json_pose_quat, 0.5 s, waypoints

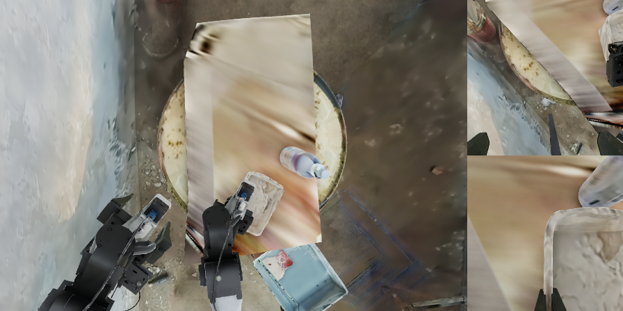R 407 105 1015, 62 6 -78, 24 -96 12, 6. L 275 263 1183, 50 0 -86, -1 -100 0, 92. Camera 476 296 1850, 0 -13 -99, 65 -76 10
{"right": {"position": [0.407, 0.105, 1.015], "rotation": [0.016, 0.934, 0.134, 0.331], "gripper": 0.006}, "left": {"position": [0.275, 0.263, 1.183], "rotation": [0.000, 0.965, -0.006, 0.260], "gripper": 0.092}}

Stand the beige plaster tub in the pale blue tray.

{"right": {"position": [0.335, -0.103, 1.013], "rotation": [0.052, 0.941, 0.029, 0.335], "gripper": 0.000}}
